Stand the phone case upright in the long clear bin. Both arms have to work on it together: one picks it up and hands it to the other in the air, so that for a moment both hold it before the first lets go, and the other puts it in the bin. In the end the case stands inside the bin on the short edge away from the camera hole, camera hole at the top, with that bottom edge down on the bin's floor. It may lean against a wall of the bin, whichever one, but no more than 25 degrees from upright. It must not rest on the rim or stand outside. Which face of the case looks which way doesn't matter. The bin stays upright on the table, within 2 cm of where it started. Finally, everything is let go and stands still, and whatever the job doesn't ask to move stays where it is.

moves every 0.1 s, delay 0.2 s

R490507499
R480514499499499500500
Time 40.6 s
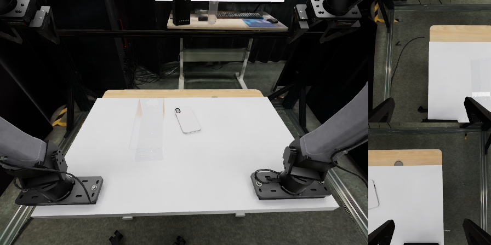C544 R587538376496589545600503504092 L407540367498589546600501503092

R459528498498499500500
R446533498500500499500
R440537498501502498500
R442537501501505498500
R445537505501507499500
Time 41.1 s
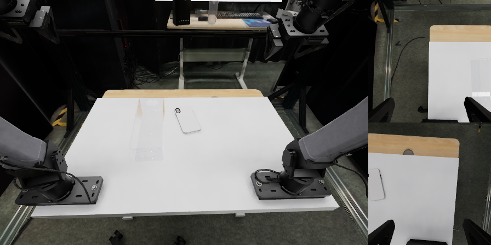C544 R568553373492593536599503514092 L407540367498589546600501503092

R444539506501507499500
R443544507498506499500
R441547507496505499500
R441548507495504500500
R440550506494502500500
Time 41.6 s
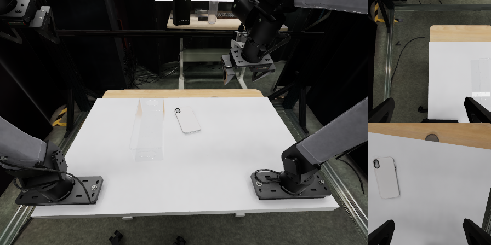C544 R542572370493596528598502518092 L407540367498589546600501503092

R441552504492500500500
R440553502491498501500
R445547502490497503500
R447539503491496506500
R457529504492497507500
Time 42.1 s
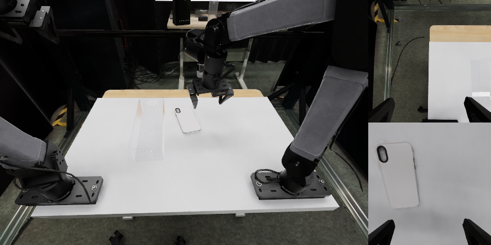C544 R518598370498599511597500524092 L407540367498589546600501503092

R466525502493497506500
R476517500495498505500
R483512499497498504500
R487505499498498503500
R490502499
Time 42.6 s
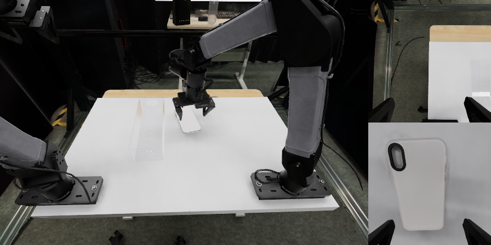C544 R511608370494600505597504526092 L407540367498589546600501503092

R492501498
R493500498
R493500498
R495500498
R497499498
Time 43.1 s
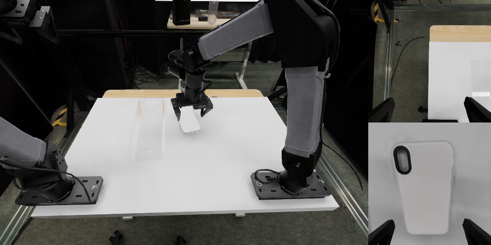C544 R509608371492600505596506526092 L407540367498589546600501503092

hold
hold
hold
R502501499
R502501499
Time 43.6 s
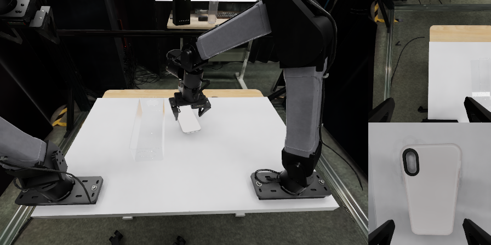C544 R507608371491600504596507527092 L407540367498589546600501503092

R502501499
R502501499
R502501499
R502501499
R502501499
R501503497499499499500
R502506496498499498500
R502509495497499497500
R503512495497499497500
R502509496497499497500
R502505497
R501502498
R501499498
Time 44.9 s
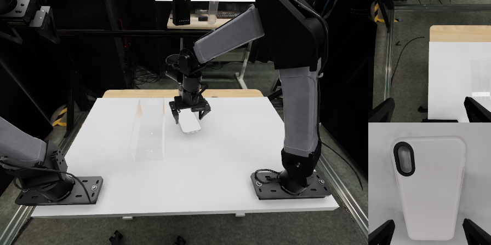C544 R508612370494600501596505527092 L407540367498589546600501503092

R502503497499499499500
R502507496498499498500
R503510496497499497500
R504512495497499496500
R504510496497499497500
R503508496497499497500
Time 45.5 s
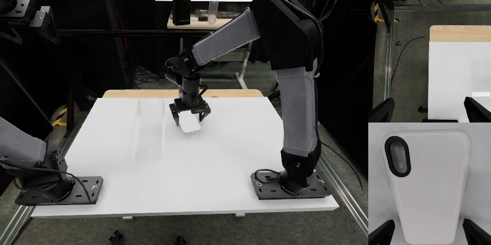C544 R509615369497600499596503527092 L407540367498589546600501503092

R503505497
R503505497
R503505497499499499473
R503505497499499499473
R502505497499499499486
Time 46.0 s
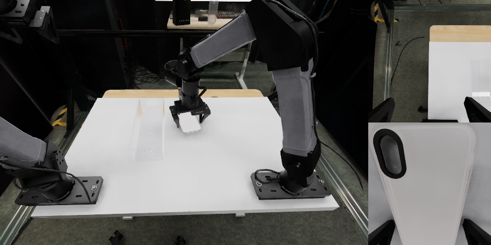C544 R509616369498600498596502527077 L407540367498589546600501503092

R502505497499500499492
R502505497499500499492
R502505497499500499492
R503490499 L507502498499500499495
R504476500500500500490 L514503496498501497495
R505452499500494504490 L528507492496501494492
R507428497500488508490 L538510487494501491494
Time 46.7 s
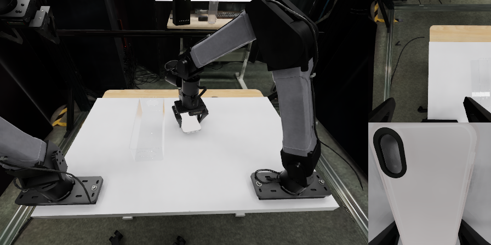C544 R509615368499600497596502528074 L410540368499589546600500502087

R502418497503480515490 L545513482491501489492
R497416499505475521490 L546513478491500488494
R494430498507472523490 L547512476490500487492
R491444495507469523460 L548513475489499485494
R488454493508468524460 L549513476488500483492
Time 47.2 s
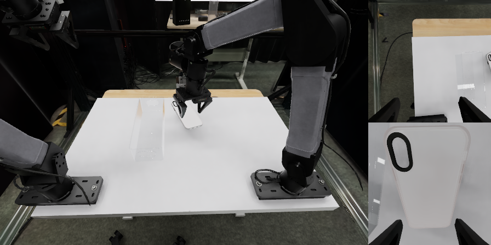C544 R509597367485599496586515549064 L425544366509591540600491498075

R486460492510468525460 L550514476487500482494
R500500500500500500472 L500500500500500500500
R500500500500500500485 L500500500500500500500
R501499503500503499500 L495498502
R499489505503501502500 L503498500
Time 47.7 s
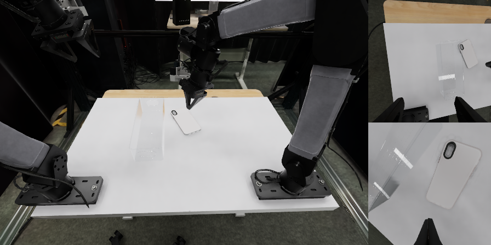C544 R507593363474596489569526568000 L436548362519593532598480498067

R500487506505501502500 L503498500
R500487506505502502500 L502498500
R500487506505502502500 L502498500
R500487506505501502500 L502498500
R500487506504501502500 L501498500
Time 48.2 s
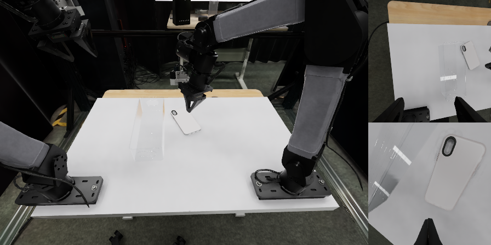C544 R507594363474596489569526568000 L436548362519593532598480498067

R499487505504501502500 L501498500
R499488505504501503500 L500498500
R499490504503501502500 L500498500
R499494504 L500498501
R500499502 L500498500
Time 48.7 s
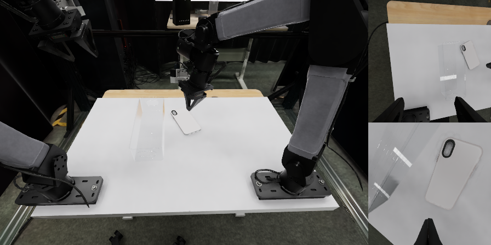C544 R507591363473596491568526568000 L436548362519593532598480498067

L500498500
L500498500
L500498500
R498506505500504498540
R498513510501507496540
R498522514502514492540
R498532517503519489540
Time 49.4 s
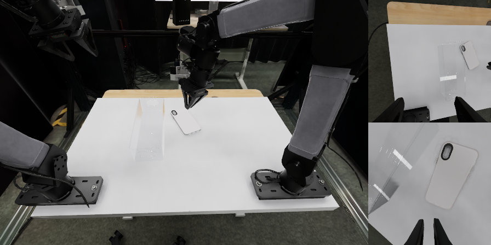C544 R507590365473596494571524566043 L436548362519593533598480497067

R497535516503521488540
R496532514504521489526
R497526512505518491510
R497523510505516493500
R498521508504511495500
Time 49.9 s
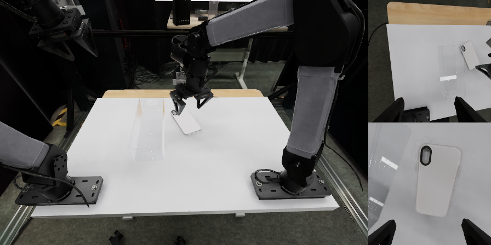C544 R507598369485599502585512551092 L436548362519593533598480497067

R499521505502508496500
R500519503501505497500
R501518500500503497500
R501517498499502496500
R502518497498501496500
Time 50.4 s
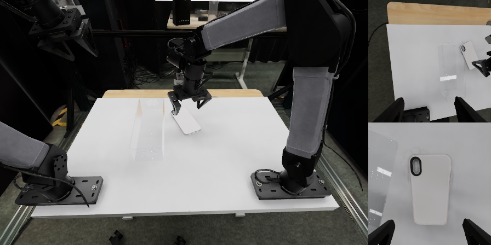C544 R506600372487599508590509543092 L436548362519593533598481497067

R502518496498501496500
R502517496498501496500
R502514497499500497500
R502510497
R503506498
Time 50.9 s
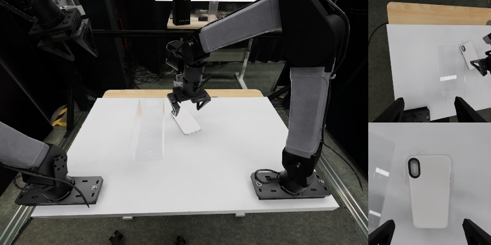C544 R506603371489599507590507542092 L436548362519593533598481497067

R502504498
R501502499
R501502499
hold
hold
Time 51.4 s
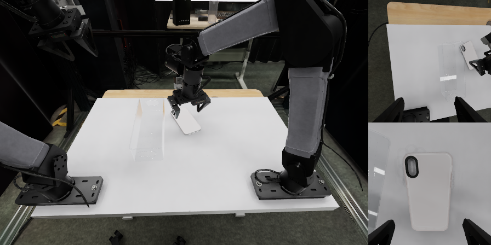C544 R506604371490599507590506542092 L436548362519593533598481497067

hold
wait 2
R499506496497500498500
R499512491494499495500
R499515491494499495500
R499512494496500497500
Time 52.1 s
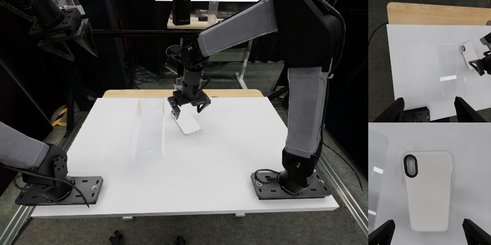C544 R507607370492600505590505543092 L436547362519592533598481497067

R499505498497501499500
R500504499498501499500
R500503499
R500502499
hold
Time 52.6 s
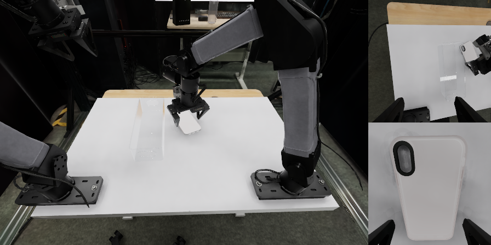C544 R507612368496600501590503543092 L436547362519592533598481497067

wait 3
R500503499498501499500
R501506498497500498500
R501506498497500498500
R501505498
R500503499498500499500
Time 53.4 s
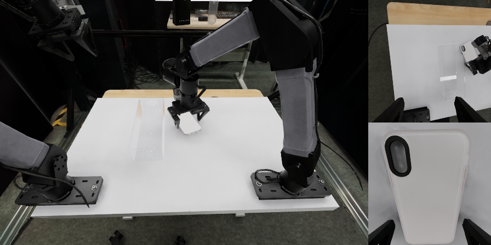C544 R508615368498600499590502543092 L436547362519592533598481497067

R500503499
R501505498498500499500
R501506498497500498500
R501506498497500498500
R501506498
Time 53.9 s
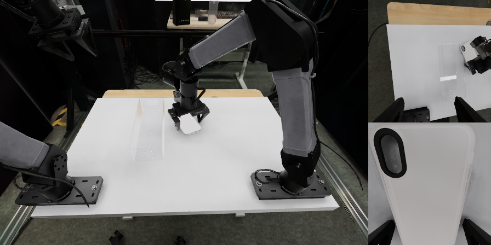C544 R508615367499600499590501543092 L436547362519592533598481497067

R501506498497500499473
R501506498498500499474
R503504498498500498486
R504503498498500498492
R504503498498500498492
R504503498498500498492
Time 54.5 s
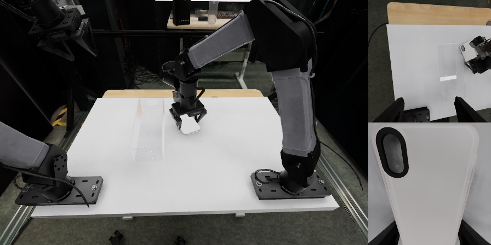C544 R507616367498600498590502543074 L436547362519592533598481497067

R504503498
R504503498
R504503498
R503503498
R503503498
R503503498
R503503498
R503503498
R503503498
R503503498
R503503498
R503503498
R503503498
R503503498
R503503498
R505488500500500499460 L508501500499501499500
R506473501 L516501499498502498500
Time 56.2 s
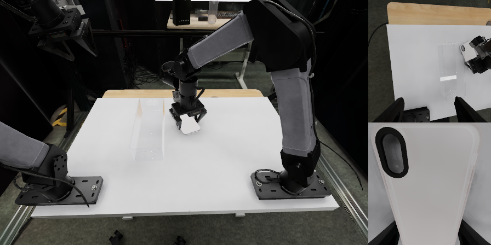C544 R507616367499600497590502543074 L436547362519592533598481497067

R511446499501495504490 L532503498495503496494
R514421498503489510490 L543504498492503494494
R513412496508482519490 L550508498489503492494
R509411495511475527490 L552512497487503491500
R504431487512470529490 L553513496486503489495
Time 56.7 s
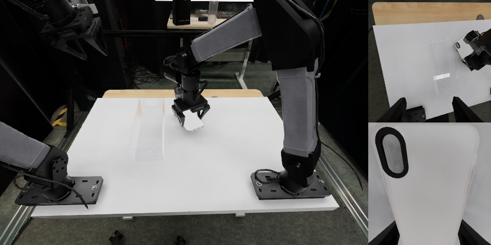C544 R511599368492600501586507550074 L451547361526593527596477488059

R501452483512467528490 L556511496486504487500
R493465484515466528490 L558510497486505485495
R486465489520466532490 L560510498486506484500
R479464491525467534490 L560511499485507481495
R475463492529468536490 L559512499485508480500
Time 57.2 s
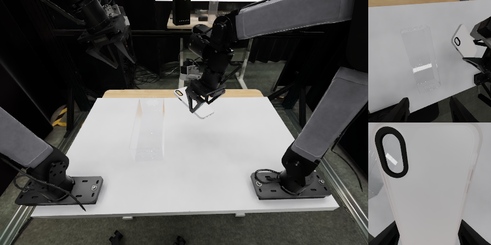C544 R516588361469595501565520574074 L468551358536593511593465485053

R472465494530471534490 L550512499485508480495
R471467495529474532490 L543512498486508481500
R471468498527479529490 L532511498488507483500
R472468499525482526490 L525513496489507485500
R473467500522486523490 L519514496490506489500
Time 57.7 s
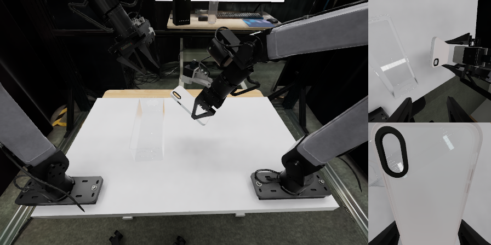C544 R512587354443582507535517592074 L483554358554584495583446483047

R475467500520489520490 L514514497492505491500
R479467500516491517490 L511513499493504494500
R483468501514492515490 L508512499494503496500
R486469502512494513490 L507511499494502497500
R488470501511494512490 L507511499495502497500
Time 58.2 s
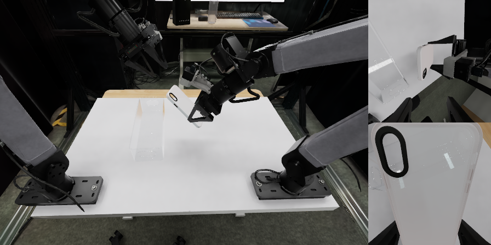C544 R509586354435575511527510596074 L487555357560579489577439482047

R489472500510494512490 L506511500495502497500
R489472500510494512490 L505511499495501498500
R490475500509495510490 L503507500497501499500
R492482501506497507490 L501502500
R495490501503498504490
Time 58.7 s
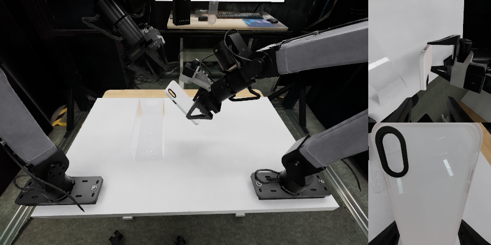C544 R507581354429569513523506597074 L488557356561578485576437483047

R497497500
hold
hold
hold
hold
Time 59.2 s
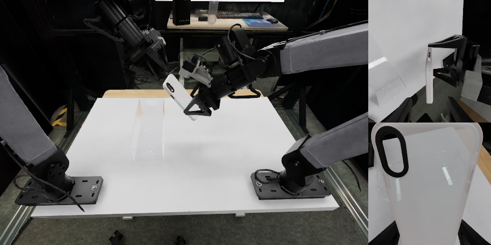C544 R505579354426566513521504598074 L489557356562577484575436483047

L505506500499499499500
L511512501
L517519500
L521521499499499498500
L522519498
L519516500
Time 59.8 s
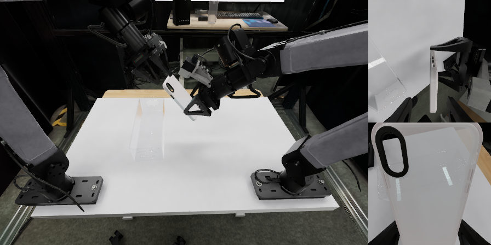C544 R505579354426566513521504598074 L491562356562577484575436483047

L514509502
L511506501
L508504500
L506503499
L504502499499499500460
